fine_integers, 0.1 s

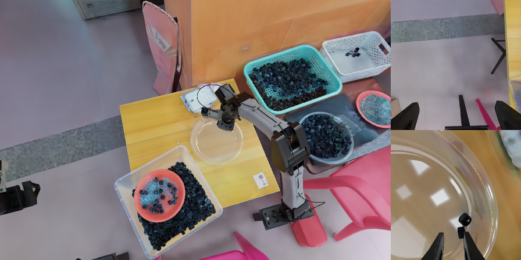R 427 -257 14, 11 15 -98, 87 -50 2, 26. L 275 445 272, 45 0 -89, -1 -100 0, 92. Camera 51 -28 966, 37 -10 -92, -26 -96 0
42739,-25651,1395,-26442,-15305,-2548,2564,27463,44465,27220,-30550,184,-7224,9220

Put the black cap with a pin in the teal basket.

43063,-26748,1416,-26408,-15448,-2466,2640,27468,44463,27248,-30546,183,-7243,9220
